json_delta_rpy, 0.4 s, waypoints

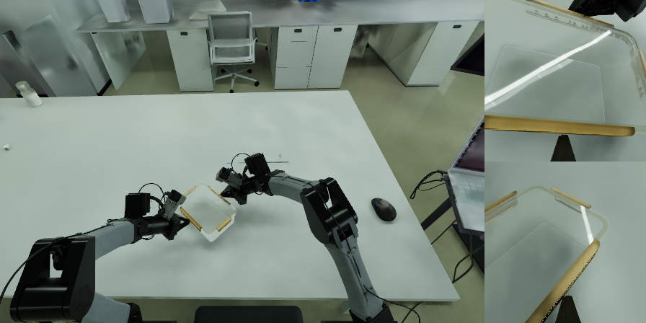R 435 89 69, 6 85 -52, 100 -8 -1, 0. L 320 211 69, 44 -64 -63, -64 -72 28, 0. Camera -106 -6 817, 69 2 -72, 1 -100 -3

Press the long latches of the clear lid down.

{"right": {"position": {"x": 5.4, "y": -6.5, "z": 2.0}, "rotation": {"roll": -0.3, "pitch": 0.5, "yaw": 0.0}}, "left": {"position": {"x": -8.6, "y": 7.2, "z": 4.2}, "rotation": {"roll": 0.0, "pitch": 0.0, "yaw": -0.2}}}
